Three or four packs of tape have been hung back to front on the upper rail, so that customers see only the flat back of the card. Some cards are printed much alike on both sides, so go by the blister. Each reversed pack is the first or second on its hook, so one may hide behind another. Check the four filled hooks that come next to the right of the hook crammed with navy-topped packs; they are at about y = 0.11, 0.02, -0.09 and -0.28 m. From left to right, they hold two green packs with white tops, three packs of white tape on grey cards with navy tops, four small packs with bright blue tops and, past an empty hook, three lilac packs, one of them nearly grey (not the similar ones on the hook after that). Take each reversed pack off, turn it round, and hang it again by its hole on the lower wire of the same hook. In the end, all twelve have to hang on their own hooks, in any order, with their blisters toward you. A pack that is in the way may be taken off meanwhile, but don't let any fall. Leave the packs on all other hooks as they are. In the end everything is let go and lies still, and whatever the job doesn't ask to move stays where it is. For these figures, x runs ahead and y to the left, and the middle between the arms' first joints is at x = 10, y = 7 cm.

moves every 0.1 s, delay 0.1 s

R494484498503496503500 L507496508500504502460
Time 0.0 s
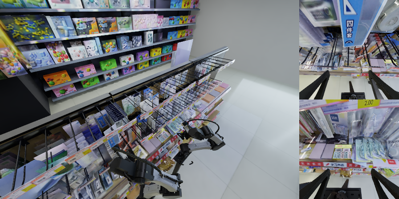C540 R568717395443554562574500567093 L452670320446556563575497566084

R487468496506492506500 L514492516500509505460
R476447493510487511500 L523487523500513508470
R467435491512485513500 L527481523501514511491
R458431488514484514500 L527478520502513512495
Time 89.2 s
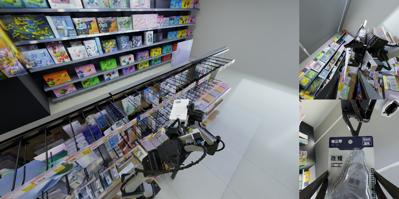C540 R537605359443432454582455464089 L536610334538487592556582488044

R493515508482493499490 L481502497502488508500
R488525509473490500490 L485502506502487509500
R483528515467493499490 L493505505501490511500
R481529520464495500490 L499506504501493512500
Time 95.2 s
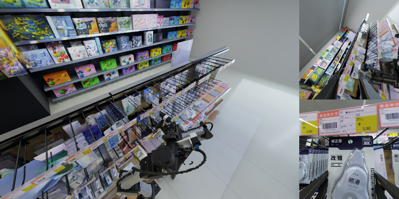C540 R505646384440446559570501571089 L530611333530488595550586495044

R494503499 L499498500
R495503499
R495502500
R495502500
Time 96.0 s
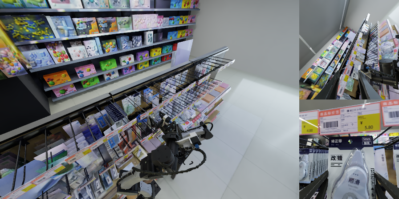C540 R504647384439447559570501572089 L530610333529487595552585496044

R496502500
R496502500
R496502500
R498501500
hold
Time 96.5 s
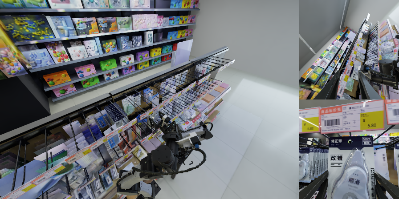C540 R503647384439447559569499572089 L530610333529487595552585496044

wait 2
R499499501
R498499502
R497499503
R496499503
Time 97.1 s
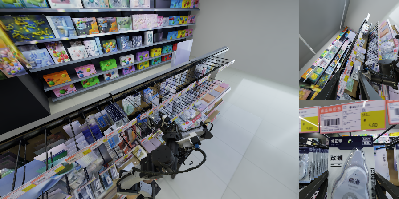C540 R503647384439447559570500572089 L530610333529487595552585496044

R496499502
R496499502
R495501504
R494502505
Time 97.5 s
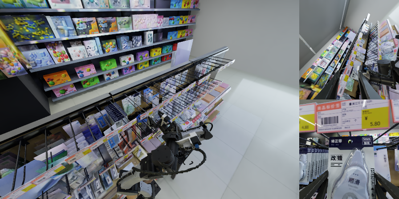C540 R502646386439447559570500571089 L530610333529487595552585496044

R493502505
R495501502
R497500500
hold
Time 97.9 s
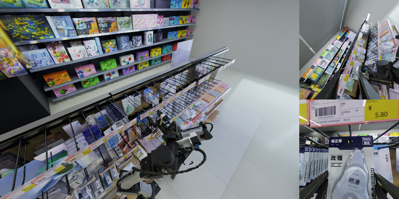C540 R501647387439448559570499571089 L530610333529487595552585496044

hold
hold
R496501504
R493503508
R491504511
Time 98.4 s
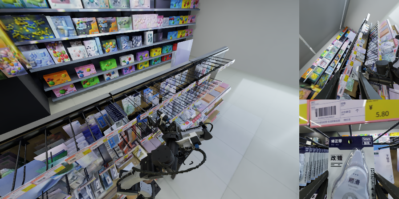C540 R500647388439447559570500571089 L530610333529487595552585496044

R489505511
R487502513
R485500515
R484500517
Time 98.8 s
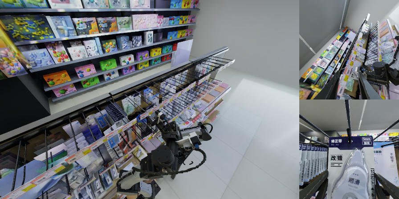C540 R496648393440448560571499570089 L530610333529487595552585496044

R483500517
R483501516
R483500516
R487501512
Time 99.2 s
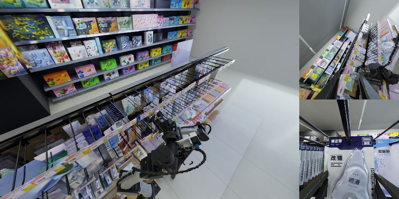C540 R491648400439448560571499571089 L530610333529487595552585496044

R491501508
R495500503500498502514
R498499500500499502505
R500499500500499502505
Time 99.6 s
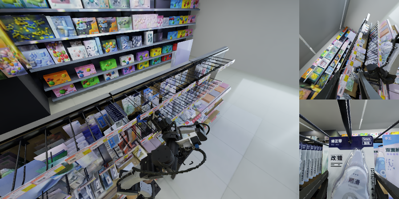C540 R488649402438448559570499572092 L530610333529487595552585496044

hold
R502498500
R502499501
R507503496
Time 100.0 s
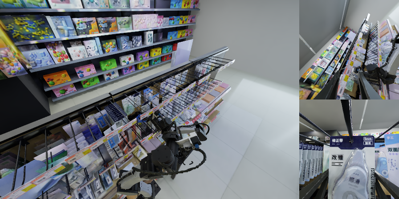C540 R488649401438448558569499572092 L530610333529487595552585496044

R511507492
R517510486
R523512482
R534508474499503501500
R543504469499504502500
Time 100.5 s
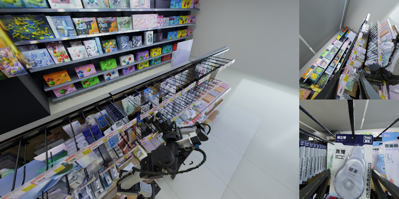C540 R493652394436447556566499575092 L530610333529487595552585496044

R548504466499505501500
R550506468499506500500
R548506494499505499500
R546507518500503497500
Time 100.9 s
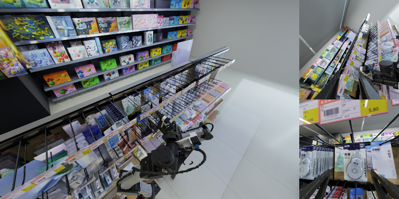C540 R505650382436445554563502577092 L530610333529487595552585496044

R546505536500500496500
R540508534500494495500
R523514523500489492500
R507522516499485489500
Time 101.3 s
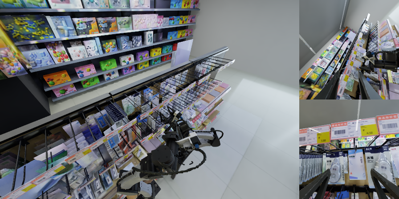C540 R529643396446438557569506572092 L530610333529487595552585496044

R494526512497484487500
R497522510497484489500
R503514507497484493500
R507508505497485496500
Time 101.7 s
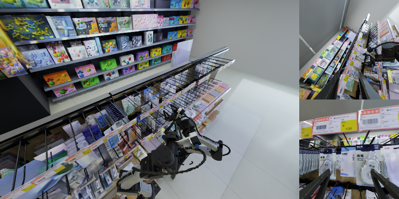C540 R532648404437445554565499576092 L530610333529487595552585496044

R509504503498485498500
R510501502498485499500
R513499502499485500500
R513497502500485501500
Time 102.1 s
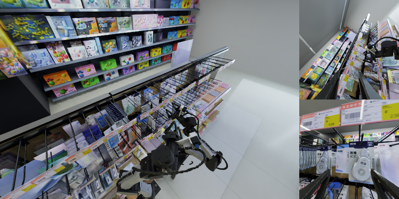C540 R538649409432448551561499580092 L530610333529487595552585496044

R514497505501484501500
R515498507501484500500
R517500509500485500500
R517501506500485500500
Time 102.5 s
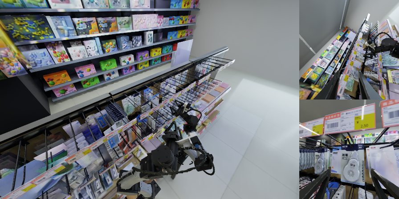C540 R545647416429448547555500583092 L530610333529487595552585496044

R503501500501487500500
R491501495502489500500
R485499491503492500500
R489498493503497501500
